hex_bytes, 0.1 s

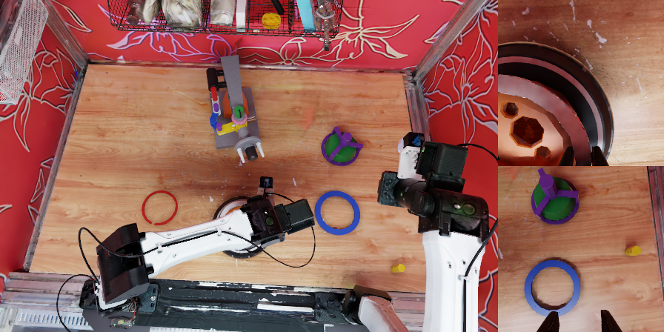R 314 667 227, 6 88 47, 99 0 -14, 33. L 30 804 166, 1 97 26, 100 1 -8, 12. Camera 890, -1 93 38, 100 1 0

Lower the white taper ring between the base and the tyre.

800800800800800800A808087EE807800800800FFF
